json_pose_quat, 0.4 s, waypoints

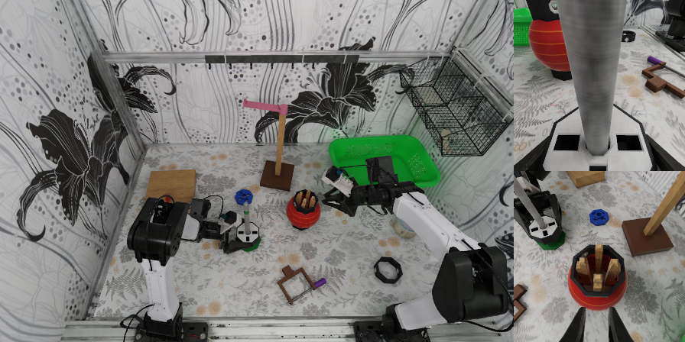R 340 -152 185, 34 69 -64, 89 -45 0, 24. L 293 102 44, 0 -97 -26, -100 1 -2, 76. Camera -143 68 919, 63 0 -78, -1 -100 0
{"right": {"position": [0.340, -0.152, 0.185], "rotation": [0.223, -0.771, -0.476, -0.360], "gripper": 0.024}, "left": {"position": [0.293, 0.102, 0.044], "rotation": [0.427, 0.555, -0.567, 0.433], "gripper": 0.076}}

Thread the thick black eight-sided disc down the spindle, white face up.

{"right": {"position": [0.340, -0.152, 0.186], "rotation": [0.223, -0.771, -0.475, -0.360], "gripper": 0.023}, "left": {"position": [0.294, 0.102, 0.033], "rotation": [0.432, 0.555, -0.564, 0.434], "gripper": 0.065}}
